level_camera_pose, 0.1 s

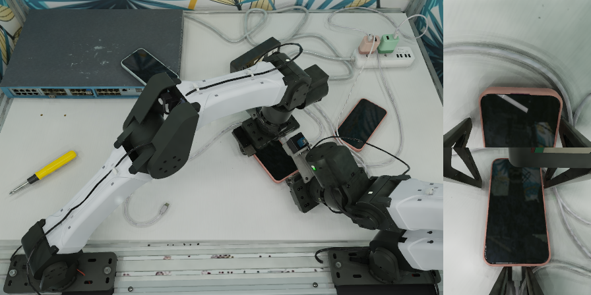R 156 700 332, -35 76 55, 84 0 54, 19. L 87 699 431, -12 98 13, 83 3 55, 93. Camera 714, 0 86 51, 100 1 0
R539675333465576555584500554019 L522675358488598513583503555093

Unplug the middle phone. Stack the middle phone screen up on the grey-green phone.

R540676332465576554584500554016 L522675358489598514584502554090
